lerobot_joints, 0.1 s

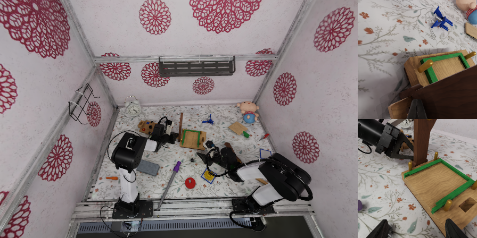R joints 34 88 16 51 -10 -3, 285 -74 94, 66 66 -34, 71 -71 0, 60. L joints -19 116 52 29 28 -13, 426 70 54, 53 -69 -49, -53 -72 45, 0. Camera -133 65 891, 64 -1 -77, -3 -100 -1
{"right_j1.pos": 34.5, "right_j2.pos": 88.0, "right_j3.pos": 15.5, "right_j4.pos": 51.3, "right_j5.pos": -10.0, "right_j6.pos": -3.1, "right_grip.pos": 61, "left_j1.pos": -19.4, "left_j2.pos": 115.7, "left_j3.pos": 51.9, "left_j4.pos": 28.9, "left_j5.pos": 28.3, "left_j6.pos": -12.9, "left_grip.pos": 0}

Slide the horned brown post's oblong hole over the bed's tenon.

{"right_j1.pos": 34.5, "right_j2.pos": 88.0, "right_j3.pos": 15.5, "right_j4.pos": 51.3, "right_j5.pos": -10.0, "right_j6.pos": -3.1, "right_grip.pos": 62, "left_j1.pos": -17.7, "left_j2.pos": 116.8, "left_j3.pos": 53.2, "left_j4.pos": 28.2, "left_j5.pos": 28.5, "left_j6.pos": -11.7, "left_grip.pos": 0}
